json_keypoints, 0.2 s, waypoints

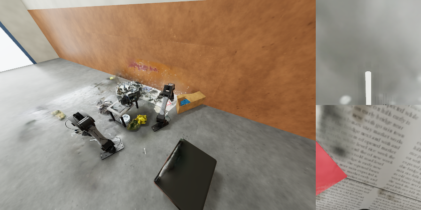R 278 -639 18, -13 -12 -99, 79 -61 -3, 40. L 271 407 18, -1 0 -100, 90 -44 -1, 25. Camera -491 77 903, 61 -38 -69, -52 -85 0
{"right": {"points": [292.9, -624.9, 136.2, 253.8, -620.4, 18.9, 301.5, -657.2, 17.1]}, "left": {"points": [272.3, 406.8, 137.9, 291.7, 396.5, 17.8, 251.2, 416.6, 18.1]}}

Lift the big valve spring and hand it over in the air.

{"right": {"points": [292.8, -624.4, 136.2, 252.7, -618.7, 19.3, 300.8, -655.8, 16.7]}, "left": {"points": [272.3, 406.8, 137.8, 292.2, 396.3, 17.7, 250.6, 416.9, 17.9]}}
